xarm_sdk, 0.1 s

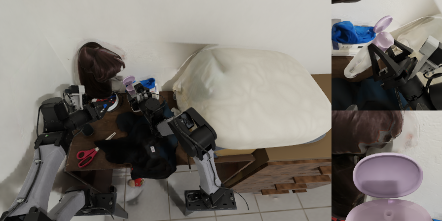R 463 77 192, 84 53 8, 53 -84 4, 61. L 324 176 259, 73 -60 -33, -28 -70 66, 56. Camera -95 -48 849, 55 -3 -83, -4 -100 1
right.set_servo_cartesian([462.5, 76.9, 191.5, 30.2, -84.9, -177.9])
right.set_gripper_position(563)
left.set_servo_cartesian([324.1, 176.3, 258.8, 116.3, -42.8, 32.0])
left.set_gripper_position(519)

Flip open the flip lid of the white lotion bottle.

right.set_servo_cartesian([483.1, 89.7, 181.4, 15.8, -82.8, -176.7])
right.set_gripper_position(189)
left.set_servo_cartesian([324.5, 219.8, 240.6, 142.4, -54.3, 17.7])
left.set_gripper_position(521)
